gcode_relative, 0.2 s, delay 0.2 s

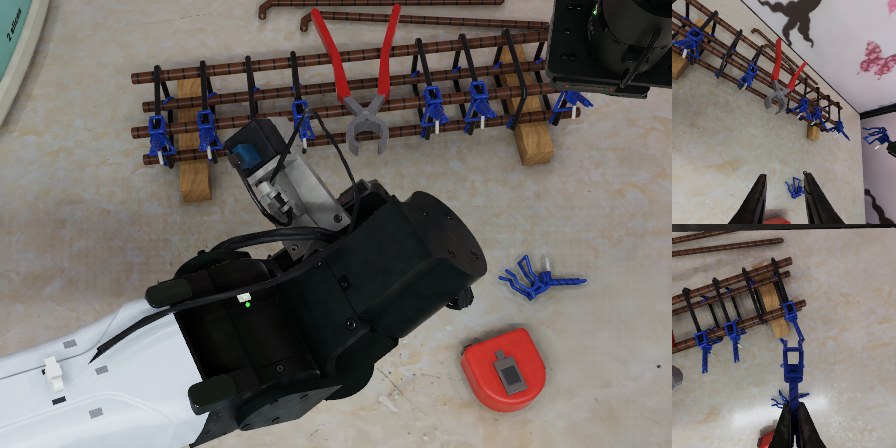R 401 -219 217, 35 -12 -93, -19 -98 5, 7. L 289 -19 201, 82 -13 -55, 27 -77 58, 29. Camera 4 -2 710, 47 0 -88, -1 -100 -1

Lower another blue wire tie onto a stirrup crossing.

T1 G91 G1 X5.7 Y1.6 Z-14.0 A-0.2 B0.2 C2.8 S0.0
T2 G91 G1 X-4.7 Y-9.1 Z1.7 A-1.3 B-2.2 C1.2 S29.5
